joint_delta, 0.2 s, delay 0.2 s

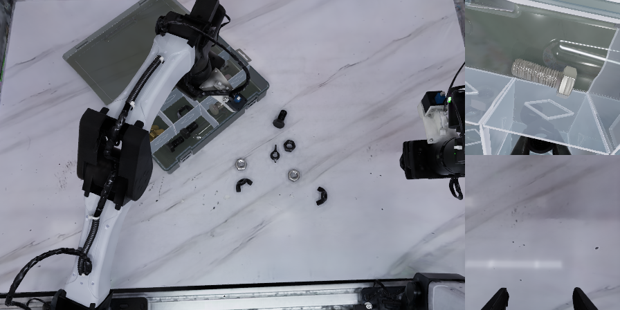R joints -4 73 55 -58 -1 -5, 252 -319 127, 25 0 -97, 2 -100 0, 59. L joints -25 144 130 -69 1 106, 469 89 48, 12 -6 -99, -75 64 -13, 23. Camera 12 40 901, 33 -1 -94, -4 -100 0

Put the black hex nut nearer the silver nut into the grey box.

R500500500500500500501 L500501500500500500488
